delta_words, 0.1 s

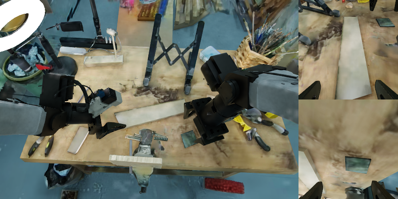R 135 522 203, -30 95 -2, 34 9 -93, 73. L -80 533 252, 83 51 24, 26 3 -97, 80. Camera 570, 2 87 50, 100 -2 0

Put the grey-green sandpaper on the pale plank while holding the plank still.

R right 0 open 1 L left 1 down 3 near 1 tipnear 1
